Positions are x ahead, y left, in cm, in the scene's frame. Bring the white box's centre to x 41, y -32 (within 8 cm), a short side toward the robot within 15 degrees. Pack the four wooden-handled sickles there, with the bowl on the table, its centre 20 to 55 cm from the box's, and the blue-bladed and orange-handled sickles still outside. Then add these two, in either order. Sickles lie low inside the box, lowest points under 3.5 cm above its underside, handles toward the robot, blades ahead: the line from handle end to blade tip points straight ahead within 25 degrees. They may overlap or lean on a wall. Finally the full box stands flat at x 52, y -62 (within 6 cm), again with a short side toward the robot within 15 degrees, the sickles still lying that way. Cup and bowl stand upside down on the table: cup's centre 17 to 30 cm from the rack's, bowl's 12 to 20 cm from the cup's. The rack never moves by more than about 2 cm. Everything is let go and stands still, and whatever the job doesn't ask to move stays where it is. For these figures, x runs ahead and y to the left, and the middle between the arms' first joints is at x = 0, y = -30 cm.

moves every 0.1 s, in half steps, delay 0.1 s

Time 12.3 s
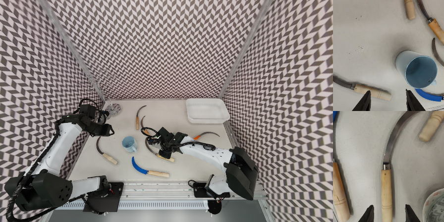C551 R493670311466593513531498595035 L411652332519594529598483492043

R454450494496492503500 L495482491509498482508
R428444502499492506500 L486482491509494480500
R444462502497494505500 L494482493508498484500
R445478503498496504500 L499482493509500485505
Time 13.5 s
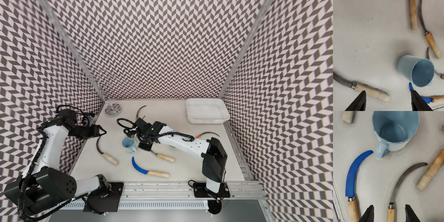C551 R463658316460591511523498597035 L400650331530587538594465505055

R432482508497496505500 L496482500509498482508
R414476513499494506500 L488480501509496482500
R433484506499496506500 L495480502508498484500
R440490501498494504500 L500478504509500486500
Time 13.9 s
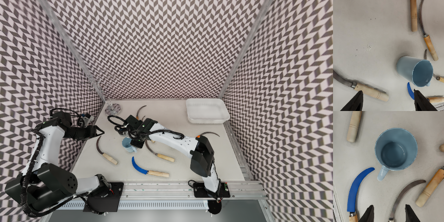C551 R451655319457589512522498598035 L397650330534585539591459509062

R445492499496496503500 L502474505510500487500
R434488504498494504500 L499474506510500489500
R444496502496496503500 L499474506510500489500
R462500496 L503476508509500491500
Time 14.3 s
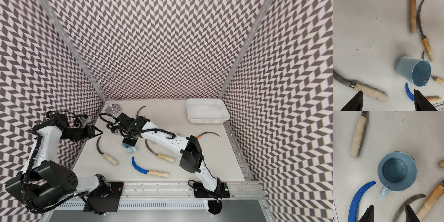C551 R441653321455588512521497598035 L395650330537583541589456511062

R479512492 L504476506511500492500
R486518491496496500500 L503476508510500494500
R486522491 L503476508510500494500
R484526492 L503476508508500493500
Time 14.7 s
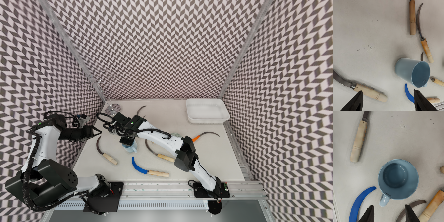C551 R440654321456589511521498598035 L394650330537582543588454512062

R481530493 L503476508508502493500
R478530494 L503476508508502493500
R478528496498496504500 L504478506508502493500
R478524496498496504500 L506478505510500494500
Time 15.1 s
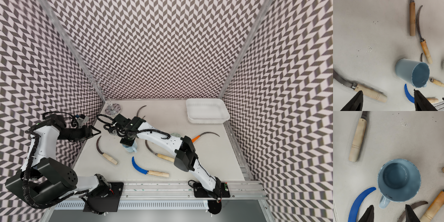C551 R439657321456589511520498598035 L393649330538582543587453512062

R482520496 L506476505510500494500
R483516494 L508476506509502495500
R486512493 L510478507509502495500
R486510493 L510478507509502495500
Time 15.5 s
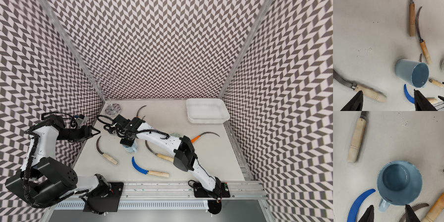C551 R438658322456589511520498598035 L392649330539581544587452512062

R486510493 L510478507508502497500
R487512494 L510478507508502497500
R486512493 L510478507508502497500
R486512493 L510478507506502496500
R487510494 L511478505506502496500
R487510494 L508478506508502497500
R487510494 L508478506508502497500
R486510491 L508478506508502497500
R487510494 L510478507508502497500
R487510494 L508478506508502497500
R489510495 L508478506508502497500
R491510496 L510478507508502497500
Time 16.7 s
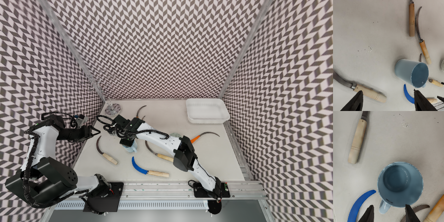C551 R438659321456589510520498598035 L392649330539581544587452512062

R491508496 L510478507508502497500
R491506496 L508478506508502497500
R492508494 L510478507508502497500
R492508494 L510478507508502497500
R492508494 L510478507508502497500
R492504494 L510478507506502496500
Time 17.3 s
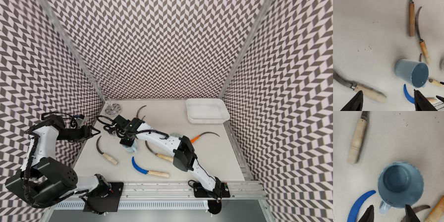C551 R438659321456589510520499598035 L392649330539581544587452512062

R491504496 L508478506506502496500
R491504496 L508480506506502496500
R491504496 L509484504506502496500
R491504496 L509486504506502496500
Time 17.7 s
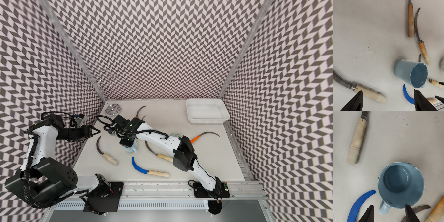C551 R438659321456589510520499598035 L393648330539581545587451512062

R491504496 L507486503506502496500
R482522487 L507486503505502498500
R472542480 L507486503
R464568474 L507486503
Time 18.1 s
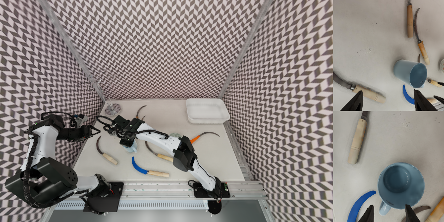C551 R437661320456589510519499598035 L393648330539580545586451512062

R461582475 L507486503
R468578489 L507486503
R475568501504502506500 L507486503
R480554510505502509500 L507488503
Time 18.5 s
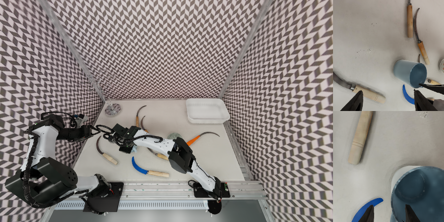C551 R434674316458590507518501598035 L393648331540580545586451511062

R481548511505502509500 L505488503
R484528510505502509500 L504492500
R487514509504502506500 L503492499
R489506508 L504494500
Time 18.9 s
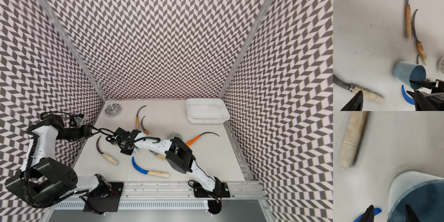C551 R433680316456589508518500598035 L393647331540579545586450511062

R493504506 L504494500
R495504506504500502464 L502494501
R495504506502500501464 L502494501
R496506505502500501486 L502494501
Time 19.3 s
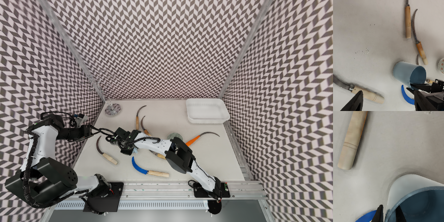C551 R432680316455589509518500598009 L393647331540579545586450511062

R496506505502500501492 L502494501
R497506505502500501492 L502494501
R497506505502500501492 L502494501
R497506505 L504494502
R496506505 L504494502
R496506505 L502494501
R497506505 L500494500
R497480505 L500494500
R497454505 L503494499
R501426507499502506491 L503496499
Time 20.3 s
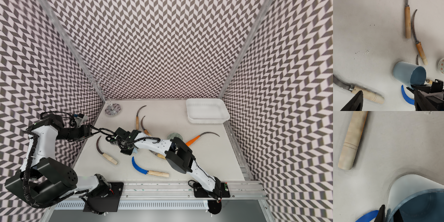C551 R432679316456589508518500598009 L393647331540579546586450511062

R504402511497506512491 L503496499
R511394510493506514491 L503496499
R523386513487512527491 L503496499
R531378519483516541491 L503496499
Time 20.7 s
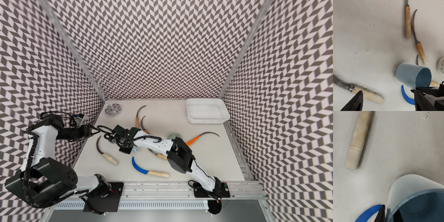C551 R433673317454589506520504598009 L393647331540579546586450511062

R536378521478520552491 L503496499
R526382525479520559491
R513392524477520562491 L512494497502496492506
R508398521479518563491 L523492493501494485506
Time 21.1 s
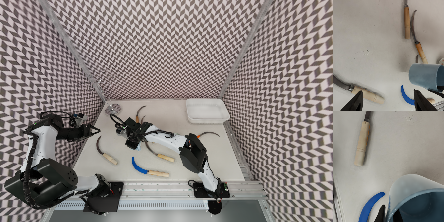C551 R443664321441580502532521593009 L393646331540579547586450510065

R507396519478518565491 L544486487501488474506
R509388519480516566491 L560486480499482464500
R509380522481518568491 L572488474499478455506
R511376523483516569491 L577484477499476451500
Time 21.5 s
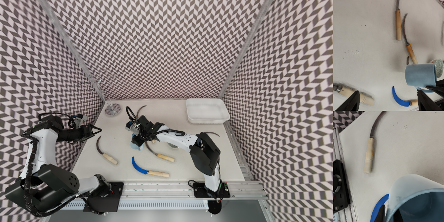C551 R447659322425566500536541584009 L400643328546572552579440514072

R515378525484518567491 L578482479498474448506
R516378523484516567491 L578480484499474446500
R518378522484516567491 L574478488501474447505
R521376521485516566491 L571476489501474447500
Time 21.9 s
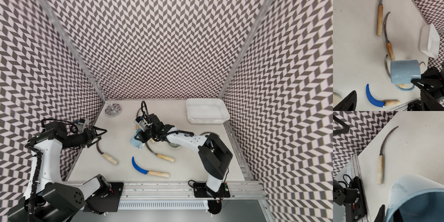C551 R452653326412548503535560572009 L413639323555560558561424521079

R525374523486518567491 L568476492499472446506
R527370522488518567491 L567476494499472446500
R532370522488518567491 L564474495499472446506
R534368521489518566491 L560472499499470446500
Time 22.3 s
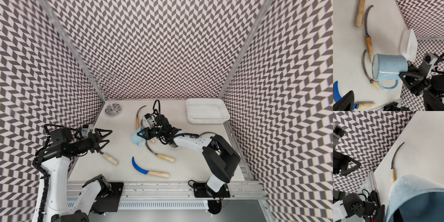C551 R457646330405528510529577558009 L426636319560546566540412525086

R538368522489518566491 L557468505499470446505
R542368520491518566491 L555468510499466446500
R542372518493518563491 L544470523497464450505
R539378516495518557491 L532470535499460455500
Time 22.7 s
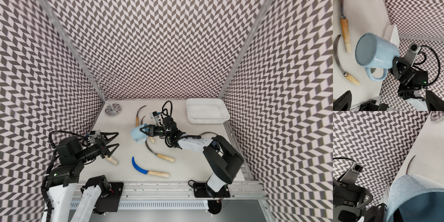C551 R461639333402508518515589544009 L440633313567531568519405525092

R535384514500518551491 L516470545500456462500
R531398510505514540491 L495474548502458472500
R527410508509512533491 L486478553503462479500
R526420506510510527491 L483484554504468486500
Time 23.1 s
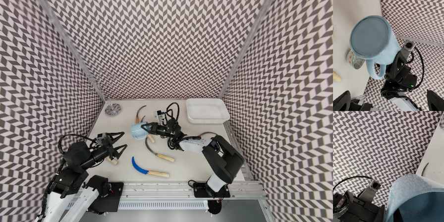C551 R463633335403495523505593537009 L446630315564524573504404529093

R524426505511510523491 L494490550504476491500
R524432505510510520491 L501498545503482493500
R524434505510510520492 L501498540505484494500
R524436505512510521492 L500498538507486494500
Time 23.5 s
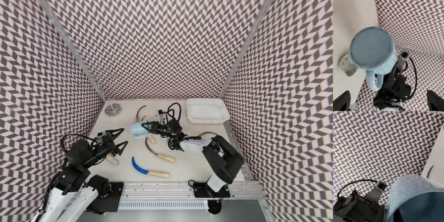C551 R464631335404492525502594535009 L446630319561523576500404530093

R525436503513510519492 L503496537507486494500
R523436502513510519492 L502496534507488494500
R521440503512508517492 L500496529504488495500
R521440503513508515492 L493496523504488495500
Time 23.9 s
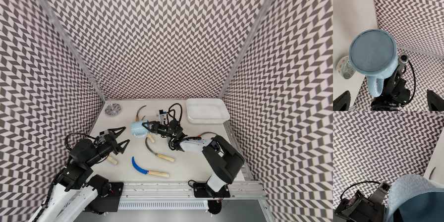C551 R465630336404490527500594534009 L448630321560522577499404529093

R520442500515506516491 L495496520504490495500
R520442500516506514492 L493494519506490496500
R518442500516506514492 L494496517506492496500
R518444500514506513492 L494498517504492497500
